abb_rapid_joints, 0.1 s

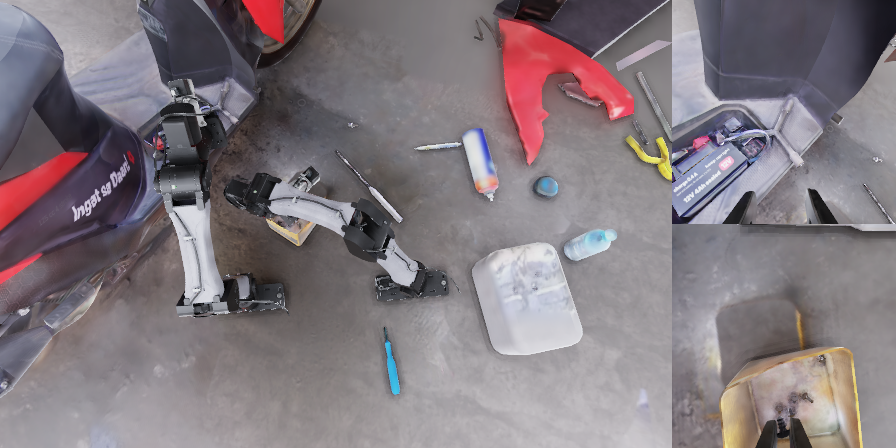R joints 64 119 110 -88 28 117, 231 70 144, 35 -31 -88, -76 -64 -8, 10. L joints 0 77 111 -68 0 -8, 336 236 426, 82 1 -57, 9 -99 12, 32. Camera -164 -5 1298, 27 -2 -96, -8 -100 0
T_ROB_R: MoveAbsJ [63.6,119.0,109.8,-87.7,27.5,116.7], vmax, fine, tool0;
T_ROB_R: g_MoveTo 9.6;
T_ROB_L: MoveAbsJ [0.4,76.7,110.8,-67.6,0.4,-8.5], vmax, fine, tool0;
T_ROB_L: g_MoveTo 31.7;

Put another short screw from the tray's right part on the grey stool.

T_ROB_R: MoveAbsJ [61.8,117.7,109.0,-87.5,27.7,116.0], vmax, fine, tool0;
T_ROB_R: g_MoveTo 6.8;
T_ROB_L: g_MoveTo 32.2;
